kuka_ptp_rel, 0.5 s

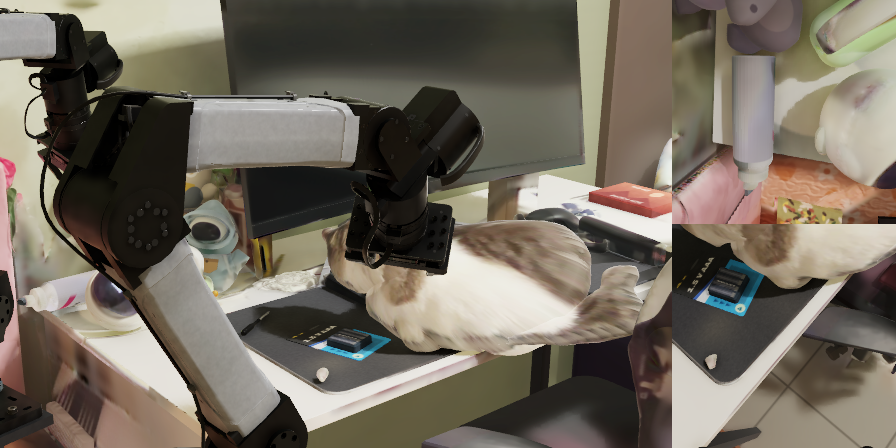R joints -10 62 54 -46 -29 -27, 289 -198 207, 59 39 -70, 47 -88 -9, 62. L joints 21 80 75 -69 -4 29, 268 345 190, 23 17 -96, -11 -97 -20, 68. Camera -550 -797 578, 73 61 -30, 64 -77 0

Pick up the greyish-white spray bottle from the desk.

R: PTP_REL {A1 2.16, A2 2.81, A3 -11.49, A4 16.29, A5 -8.69, A6 -6.27}
R: GRIP(46.8)
L: PTP_REL {A1 3.13, A2 1.84, A3 -6.12, A4 7.62, A5 0.45, A6 3.43}
L: GRIP(63.2)
